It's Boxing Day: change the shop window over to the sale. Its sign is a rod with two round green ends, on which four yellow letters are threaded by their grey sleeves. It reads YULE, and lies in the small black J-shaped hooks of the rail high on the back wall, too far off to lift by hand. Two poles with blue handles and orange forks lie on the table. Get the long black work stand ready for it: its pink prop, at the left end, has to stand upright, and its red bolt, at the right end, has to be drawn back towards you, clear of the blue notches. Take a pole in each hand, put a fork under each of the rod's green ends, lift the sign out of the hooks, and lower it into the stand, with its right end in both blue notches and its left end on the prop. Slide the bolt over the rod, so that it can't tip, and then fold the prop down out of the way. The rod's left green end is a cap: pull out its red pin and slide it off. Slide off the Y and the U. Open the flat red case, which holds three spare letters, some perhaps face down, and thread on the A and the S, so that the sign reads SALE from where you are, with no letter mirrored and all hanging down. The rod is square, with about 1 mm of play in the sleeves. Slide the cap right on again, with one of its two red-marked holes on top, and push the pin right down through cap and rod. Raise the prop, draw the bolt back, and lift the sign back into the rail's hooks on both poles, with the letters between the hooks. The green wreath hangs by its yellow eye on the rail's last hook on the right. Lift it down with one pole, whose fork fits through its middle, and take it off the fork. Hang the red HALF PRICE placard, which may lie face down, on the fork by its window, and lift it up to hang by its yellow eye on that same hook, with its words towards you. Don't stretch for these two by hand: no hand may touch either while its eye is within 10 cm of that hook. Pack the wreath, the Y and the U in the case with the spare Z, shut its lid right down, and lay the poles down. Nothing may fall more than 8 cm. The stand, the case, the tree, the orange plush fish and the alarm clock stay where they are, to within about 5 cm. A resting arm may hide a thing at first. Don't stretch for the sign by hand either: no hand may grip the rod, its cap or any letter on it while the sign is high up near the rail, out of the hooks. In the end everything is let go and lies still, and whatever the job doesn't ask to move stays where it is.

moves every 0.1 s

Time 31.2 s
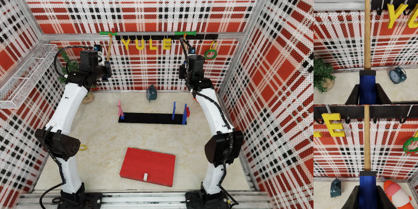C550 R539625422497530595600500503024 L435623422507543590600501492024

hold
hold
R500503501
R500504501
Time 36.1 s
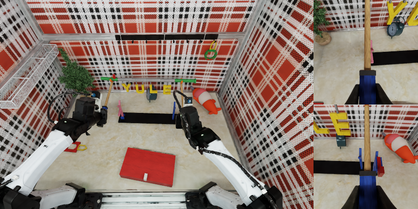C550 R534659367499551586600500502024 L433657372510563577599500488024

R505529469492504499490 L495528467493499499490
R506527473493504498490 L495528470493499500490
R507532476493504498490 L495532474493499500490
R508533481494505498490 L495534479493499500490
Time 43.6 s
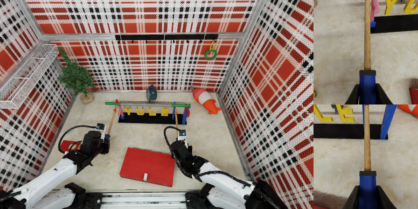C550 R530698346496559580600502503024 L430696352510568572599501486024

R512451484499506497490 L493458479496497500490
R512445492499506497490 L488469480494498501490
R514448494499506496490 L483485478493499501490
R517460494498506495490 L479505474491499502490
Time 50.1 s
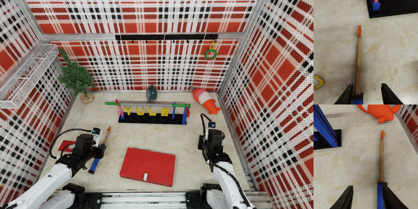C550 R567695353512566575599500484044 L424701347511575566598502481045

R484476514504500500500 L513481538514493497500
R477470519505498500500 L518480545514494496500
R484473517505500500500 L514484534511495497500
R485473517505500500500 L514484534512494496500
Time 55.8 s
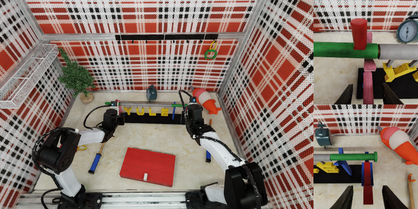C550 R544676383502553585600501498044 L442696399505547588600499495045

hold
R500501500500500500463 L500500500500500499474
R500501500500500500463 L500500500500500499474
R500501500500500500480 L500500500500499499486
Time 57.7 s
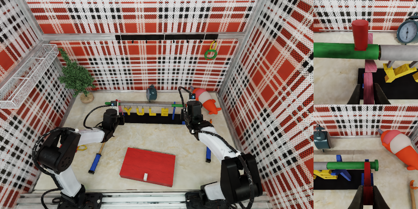C550 R545676389502553585600500498012 L442695399505546588600499495020

R501501507
R501501509
R501501510
R501501507
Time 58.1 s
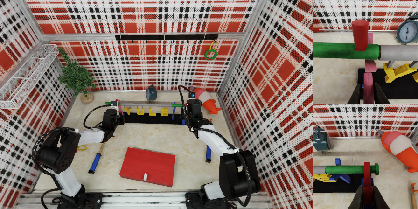C550 R545676391502553585600500498012 L442695399505546588600499495020

R501501503
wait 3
L494501500499501497500
L488503500498501493500
L484504500497501490500
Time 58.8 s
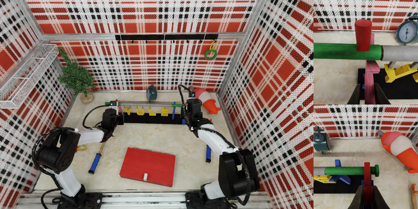C550 R545676392502553585600500498012 L442696400507547588600497494020

L480505499497501488500
L477506498496499488500
L474507497496498488500
L475509495496498488500
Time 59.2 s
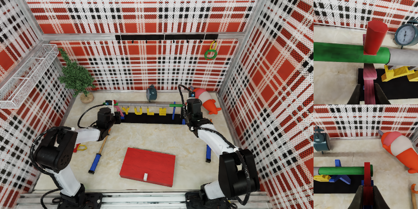C550 R545676392502553585600500498012 L438697401516548586598483492020

L477509495496499487500
L479510494497499487500
L482510494497499487500
L485510495498499487500
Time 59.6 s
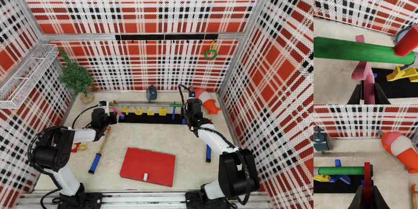C550 R545676392501553585600500498012 L433698401521547586595471493020

L487511495498499487500
L486513496498499487500
L486514496498499487500
L486515495498499487500
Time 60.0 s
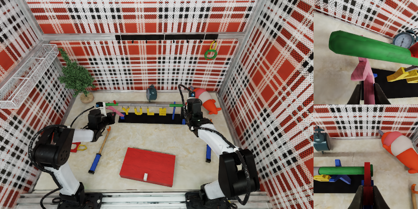C550 R545676392501553585600500498012 L430699401527544585591459492020

L487515495498499486500
L488515494497499486500
L489516494497500486500
L489517494495501488500
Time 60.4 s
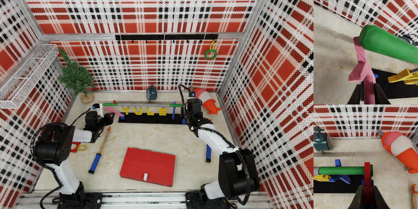C550 R545676392501553585600500498012 L428701401532541585585448493020

L489519493493503490500
L490519493490505493500
L492519493488506495500
L493520494487507496500
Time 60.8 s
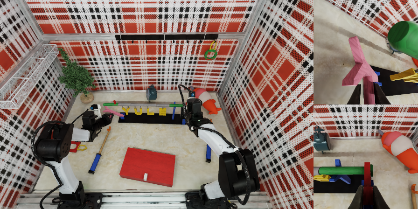C550 R545676392501553585600500498012 L426704401540542581579440492020

L493521493486507497500
L492523492486508498500
L493523491485508500500
L494521490488506500500
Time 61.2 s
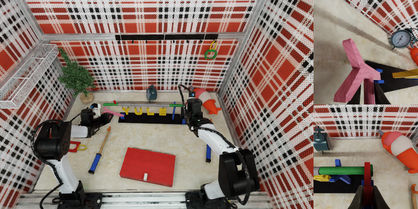C550 R545676392501553585600500498012 L425707402547548574577436493020

L494521490488506501500
L494522489488507500500
L494521490489506500500
L495522489488506500500
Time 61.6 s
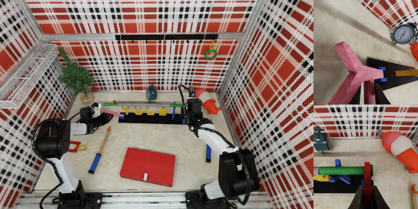C550 R545676392501553585600500498012 L425709402551553568576436493020

L495521488488507501500
L495519489490506501500
L495517488492504501500
L495515488494502500500
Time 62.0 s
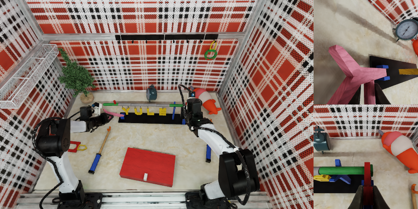C550 R545676392501553585600500498012 L425711403553556564576436493020

L495514489494501500500
L495513489494501500500
L495513489495501500500
L495511491495501500500
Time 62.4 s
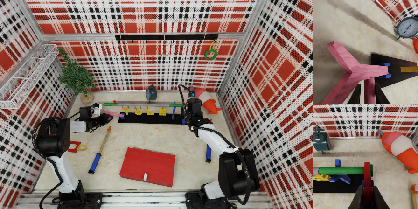C550 R545676392501553585600500498012 L424712401554557562576435493020

L496509493496500500500
L497507494
L498504497
L499503498
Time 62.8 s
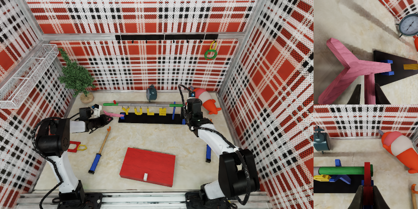C550 R545676392501553585600500498012 L424714400555558560576435494020

L499502498
L499502499
hold
hold
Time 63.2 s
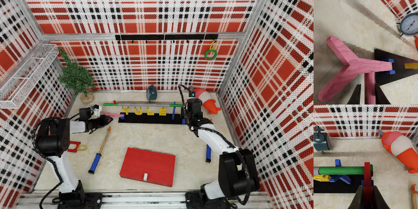C550 R545676392501553585600500498012 L424714400555559559576435495020

hold
hold
R500501500500500500530 L500499501501500500521
R500501500500500500530 L500499501501500500521
R498499501501500500520 L502498501501500500512
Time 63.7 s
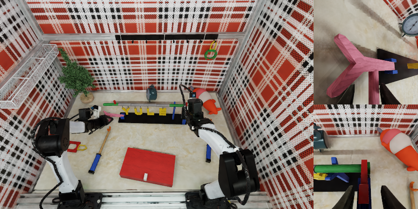C550 R546677391502555583600500497041 L423715399554560560576435496040

R495496502 L504496502
R494495503503499500500 L504497502
R496495503 L504497502
R495488490 L496488493
R494481478 L487479484
R493476464 L481472475
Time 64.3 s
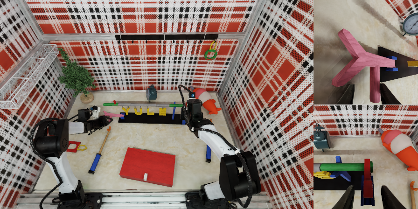C550 R544674389501553584600500499041 L421715396553561559576435498040

R495474456500500500500 L476463472
R498485464 L483466480504503500500
R493503464494502499500 L496470486508504503500
R487517462490503499500 L509473490511506505500
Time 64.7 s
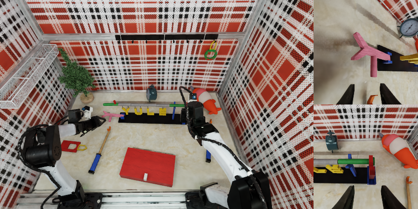C550 R541666379499551586600501500041 L414707391550561562578437499040

R482521459489504499500 L513473492513506506500
R484517458490505499500 L513467500517504509500
R486516458491507499500 L513464507520503510500
R488517458491507499500 L512465509521503511500
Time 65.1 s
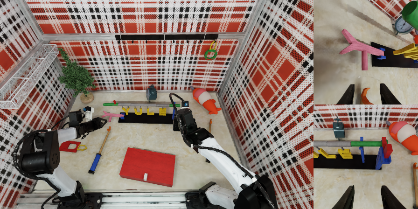C550 R532670369498558582600502501041 L417704388548559565581442493040

R489518458490507499500 L511465510521502511500
R490518458490508499500 L510465510522501512500
R491516459491508498500 L510464510522501511500
R490514459492508498500 L510463510523501512500
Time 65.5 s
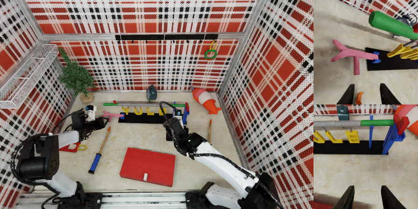C550 R522675355498566575600503500041 L421698388543554573587452484040

R490511461493509498500 L510462510523501512500
R490508464493509499500 L510462509523501512500
R489508465494509499500 L510460509523501511500
R490508464494509498500 L510460509523501511500
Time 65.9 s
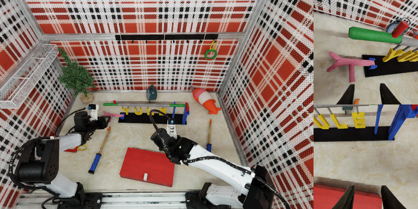C550 R514679343499571570600504498041 L424693389538547580591464478040

R490508464494509498500 L510460509523501511500
R490508464494509497500 L511460508523501511500
R491507465494509497500 L511459508523501512500
R491507466495508497500 L510459507523500511500
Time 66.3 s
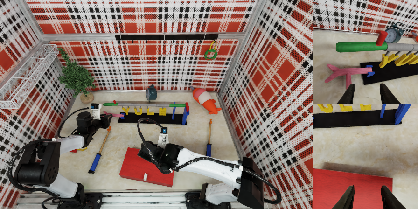C550 R505682331500577564600504495041 L428688390535539585593477473040

R492507466495508497500 L510458507523500511500
R491507465495507497500 L510458506524500511500
R491507466495507497500 L510458505523500511500
R489507465494506497500 L510463511520501509500
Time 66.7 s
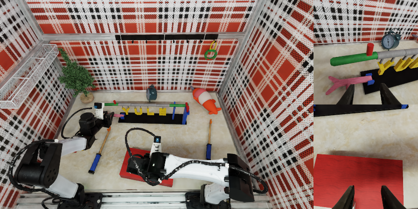C550 R498685322501580561600505492041 L431684391532531590595489470040

R489508464493506497500 L510468517517500506500
R490508464493506497500 L510473522514500504500
R491509464492506496500 L508477519511501503500
R493508467493506496500 L506476513510501502500
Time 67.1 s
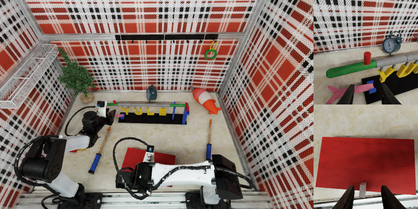C550 R489688309501584554599506489041 L433682395530526592595496470040

R495506471494505495500 L504475508509501501500
R499505476495504495500 L504476506509501501500
R504503484497503494500 L504477506508501500500
R507502487497503494500 L505478506508502500500
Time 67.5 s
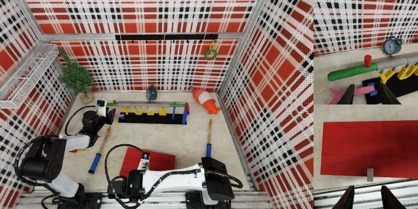C550 R484690302501587550599507486041 L433680396530524592595497470040

R507501489498502493500 L504480505507502500500
R506501489498501493500 L503486502505501500500
R507501490499501493500 L503493500
R508501492499501493500 L502498499
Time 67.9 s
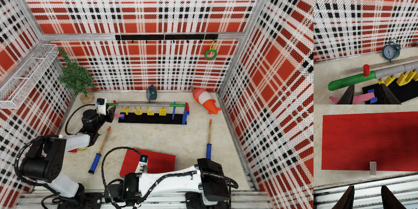C550 R482691299501588547598507484041 L434676397530519593595499469040

R509500493499501493500
R508500493499501493500
R509500493500500493500
R510500495500500493500
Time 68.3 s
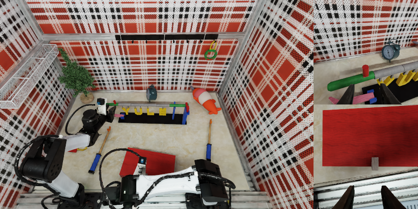C550 R480692297501589546598507484041 L434676397531519593595499469040

R512499498500500493500
R513498500501500493500
R513498500501500493500
R513498501501500493500
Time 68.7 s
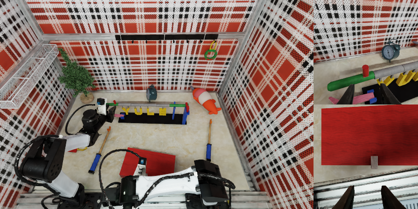C550 R480692296502589546598507483041 L434676397531519593595499469040

R512498501501500493500
R509499500501500495500
R506500500501500496500
R504500500
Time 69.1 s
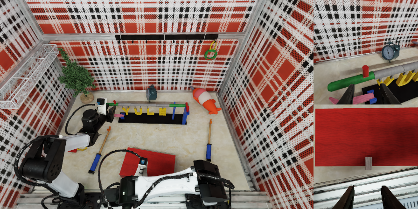C550 R483692296507589546599501483041 L434676397531519593595499469040

hold
hold
hold
R498499501
R498499501
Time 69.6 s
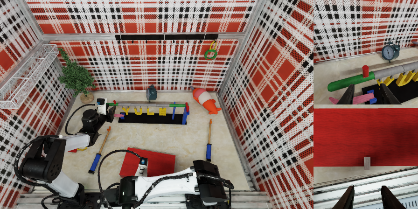C550 R484692296508589546599500483041 L434676397531519593595499469040

hold
hold
hold
hold
R501509507 L501502509498501501488
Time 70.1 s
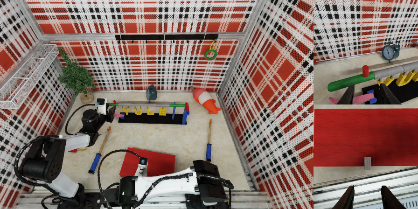C550 R483692296507588546599501483041 L434676397531519593595499469038

R503517512 L503503516496501501488
R503518512 L503502517496501501493
R503519514 L505506518496501501500
R500516513 L505513514495501501500
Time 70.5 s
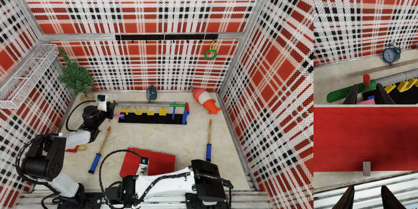C550 R484696299508588546598500483041 L435674401531519593595499469029

R501517512 L505515514496501501500
R501514510 L504512511497500501500
R500511508 L503509511
R500510508 L503507511
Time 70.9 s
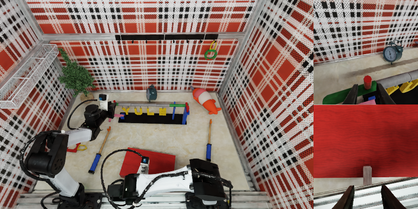C550 R485700300508588546599500483041 L435676403530521593595499469029

R501511508 L504506512
R502511509 L504507511
R502512508 L505507511
R502510508 L504508510
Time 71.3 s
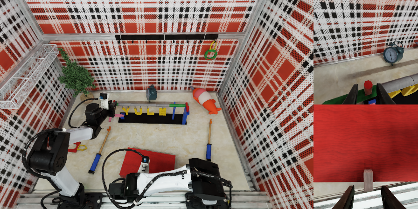C550 R485702302507588546599501483041 L436676406531521593595499469029

R502508506 L503508508
R502506505 L503507506
R503505504 L502506505
R503505504 L502506505
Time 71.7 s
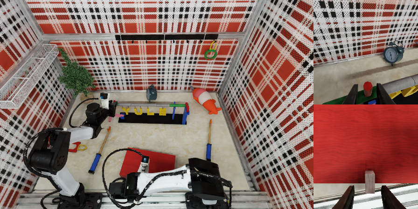C550 R484703302506588546599502483041 L436676406531521593595499469029

R504505504 L502506505
R503504503 L502506504
R501502502 L501504502
L500502501
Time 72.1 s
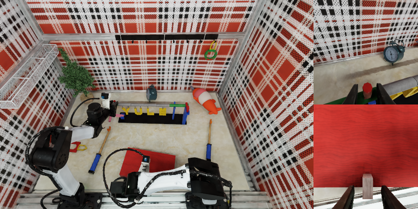C550 R485704303507588546599501484041 L437678407531522592595499469029

hold
hold
hold
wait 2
R501499500500500500495 L500500500500500500495
